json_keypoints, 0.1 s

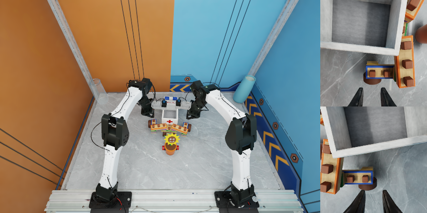R 414 -107 136, 8 31 -95, 97 -24 0, 26. L 423 110 142, 1 -31 -95, -100 0 -1, 27. Camera -135 58 871, 65 1 -76, 0 -100 -1
{"right": {"points": [404.6, -144.1, 250.0, 391.6, -101.4, 136.2, 436.8, -112.6, 136.4]}, "left": {"points": [421.7, 147.1, 255.7, 399.6, 109.7, 141.5, 446.3, 109.7, 142.0]}}

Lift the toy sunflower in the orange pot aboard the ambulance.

{"right": {"points": [404.9, -144.0, 250.1, 391.3, -101.2, 136.3, 437.4, -112.6, 136.4]}, "left": {"points": [423.9, 152.5, 251.3, 400.4, 116.5, 136.9, 447.4, 117.0, 136.7]}}
